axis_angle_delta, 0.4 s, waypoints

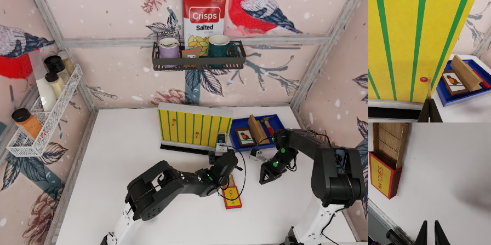R 261 -261 58, -25 37 -90, 47 -76 -44, 11. L 391 -104 141, 95 -22 -21, -19 -97 18, 4. Camera -121 64 888, 65 0 -76, -2 -100 -1

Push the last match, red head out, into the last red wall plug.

right position: 0.2 0.5 -0.1; rotation: 0.78 -0.61 0.16 2.7; gripper: 1.0
left position: 0.1 0.3 -1.3; rotation: 0.74 0.48 0.46 2.0; gripper: 0.0
